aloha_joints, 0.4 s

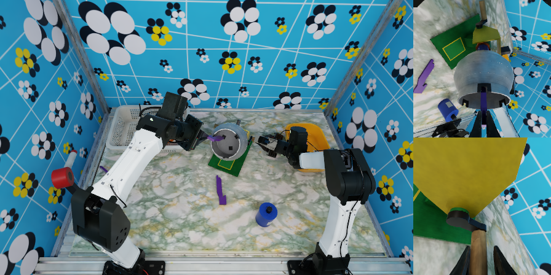R joints 3 120 62 29 -40 -62, 505 -167 72, 63 68 -36, 71 -32 63, 28. L joints -22 92 91 -47 26 -77, 370 77 265, 40 -63 -67, 54 -43 72, 7. Camera -126 86 876, 62 -2 -78, -1 -100 2
[-0.382, 1.598, 1.594, -0.819, 0.451, -1.351, 0.08, 0.061, 2.089, 1.089, 0.504, -0.696, -1.088, 0.31]

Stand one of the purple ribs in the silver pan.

[-0.391, 1.613, 1.584, -0.771, 0.428, -1.367, 0.00, 0.061, 2.089, 1.089, 0.503, -0.696, -1.088, 0.30]
